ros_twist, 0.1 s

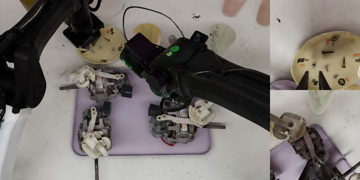R 317 -118 136, 47 -33 -82, -56 -83 1, 17. L 491 135 40, 6 -4 -100, 68 -73 7, 16. Camera -2 1 728, 44 -1 -90, -1 -100 0

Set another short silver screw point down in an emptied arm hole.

right_twist: {linear: {x: 0.003, y: -0.003, z: -0.024}, angular: {x: 0.00, y: 0.00, z: 0.00}}
right_gripper: {position: 0.017}
left_twist: {linear: {x: 0.010, y: -0.002, z: -0.024}, angular: {x: 0.00, y: 0.00, z: 0.00}}
left_gripper: {position: 0.015}
